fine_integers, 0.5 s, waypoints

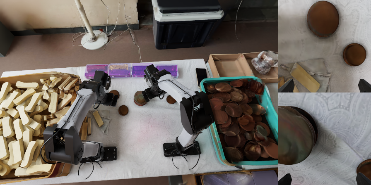R 305 -102 76, 11 5 -99, 39 -92 0, 94. L 267 171 116, 18 -4 -98, -22 -98 0, 94. Camera -86 -7 872, 47 -1 -88, -6 -100 -2
30480,-10225,7554,-30489,-6179,-1823,9393,26709,17075,11578,30920,-3429,2878,9435

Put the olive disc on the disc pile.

30455,-22168,4730,-31307,-544,-2456,9460,35654,15798,4886,31013,-3074,2566,9460
